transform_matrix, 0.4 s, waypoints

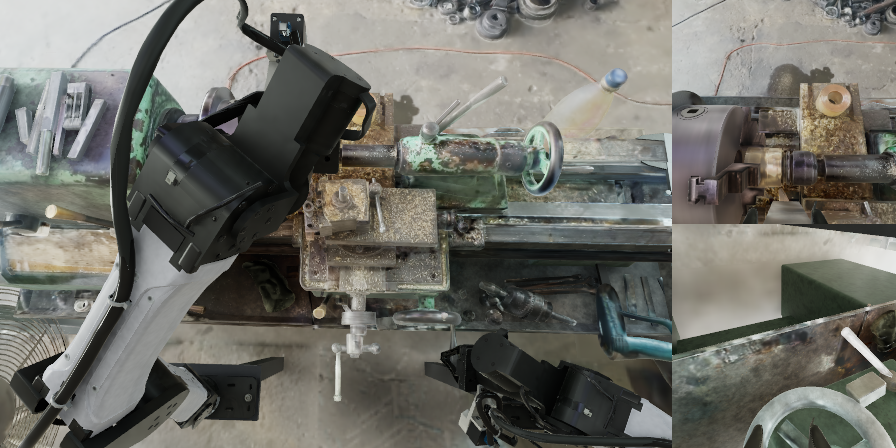R 78 -142 972, 15 44 -89, 0 90 44, 21. L 354 111 1301, 72 0 -69, -1 -100 -1, 24. Camera 102 52 1722, 28 2 -96, 2 -100 -2
right matrix: -0.988 0.001 0.152 0.078 0.069 0.896 0.439 -0.142 -0.136 0.444 -0.885 0.972; gripper: 0.021
left matrix: 0.693 -0.007 0.720 0.354 -0.015 -1.000 0.004 0.111 0.720 -0.013 -0.693 1.301; gripper: 0.024

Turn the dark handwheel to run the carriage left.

right matrix: -0.985 0.003 0.172 0.083 0.085 0.879 0.469 -0.130 -0.150 0.476 -0.866 0.992; gripper: 0.020
left gripper: 0.000
